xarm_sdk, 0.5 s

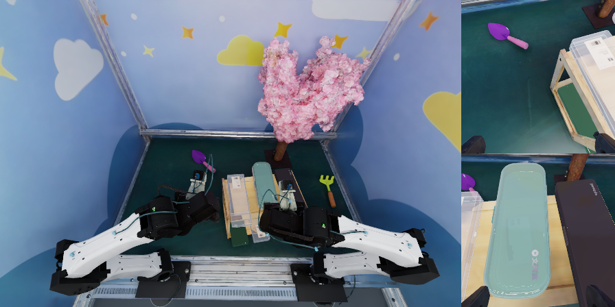R 169 -118 284, 78 4 -63, 5 -100 -1, 85. L 177 150 302, 73 -12 -68, -17 -98 -1, 91. Camera -123 57 899, 64 -1 -77, 1 -100 2
right.set_servo_cartesian([168.7, -118.2, 283.7, -179.4, -51.3, 2.3])
right.set_gripper_position(788)
left.set_servo_cartesian([176.7, 150.0, 301.8, -179.2, -47.5, -10.6])
left.set_gripper_position(845)

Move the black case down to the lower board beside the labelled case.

right.set_servo_cartesian([147.2, -178.4, 276.1, -182.9, -47.9, 10.1])
right.set_gripper_position(778)
left.set_servo_cartesian([176.7, 149.9, 301.8, -179.4, -47.5, -10.5])
left.set_gripper_position(846)
